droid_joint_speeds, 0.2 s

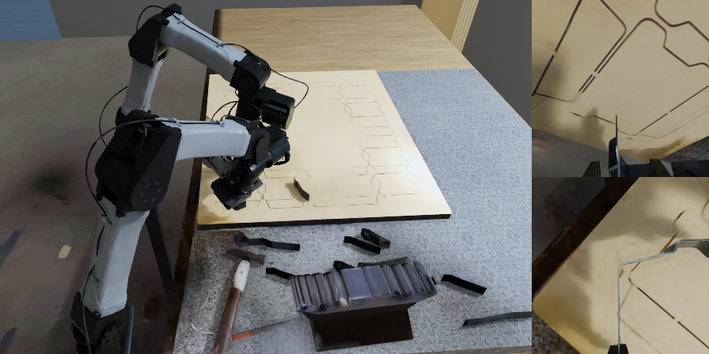R joints 40 118 91 -60 -28 -85, 253 7 67, -28 38 -88, 81 59 0, 2. L joints -30 115 94 -76 15 -61, 282 96 87, -25 -16 -96, 53 -84 1, 32. Camera 239 -693 759, 11 74 -67, 99 -15 0

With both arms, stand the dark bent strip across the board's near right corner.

[0.00, 0.00, 0.00, 0.00, 0.00, 0.00, 1.00, 0.00, 0.01, -0.06, 0.07, 0.00, 0.00, 0.65]
